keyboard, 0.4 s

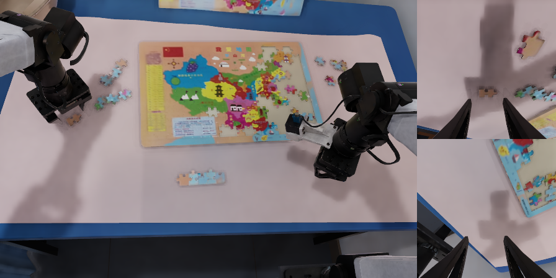R 322 617 241, 0 100 -1, 46 1 89, 60. L -225 669 351, 1 100 -1, 75 0 66, 53. Camera 700, 11 90 41, 99 -12 0

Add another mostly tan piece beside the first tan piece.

R> d28 f3 w2 e3 x1 L> x1
